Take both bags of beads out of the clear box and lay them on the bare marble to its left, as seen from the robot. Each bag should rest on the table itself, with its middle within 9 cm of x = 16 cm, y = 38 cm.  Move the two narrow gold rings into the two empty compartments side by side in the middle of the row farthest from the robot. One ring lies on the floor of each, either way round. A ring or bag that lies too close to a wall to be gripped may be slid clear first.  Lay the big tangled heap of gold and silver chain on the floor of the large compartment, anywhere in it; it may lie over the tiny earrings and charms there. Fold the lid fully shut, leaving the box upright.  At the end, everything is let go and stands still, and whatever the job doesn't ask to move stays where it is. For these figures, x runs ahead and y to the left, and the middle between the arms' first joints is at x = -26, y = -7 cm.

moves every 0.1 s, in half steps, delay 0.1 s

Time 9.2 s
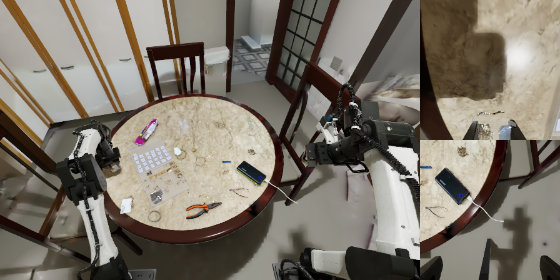C547 R581630341497589546600502503094 L376696381500600501588500548029

L507536505502504500500
L510528499500502500500
L508512501
L508500503
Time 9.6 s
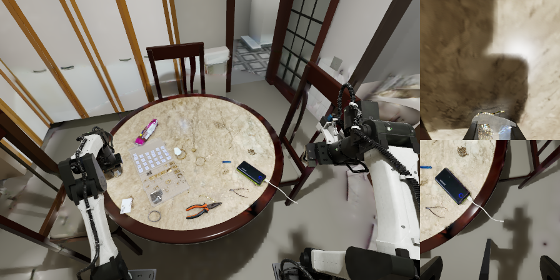C547 R581630341497589546600502503094 L376704380500600499588500548028

L507494505
L508494503
L508494503
L508494503
L508494503
L508494503
L508494503500502500522
L508494503500502500522
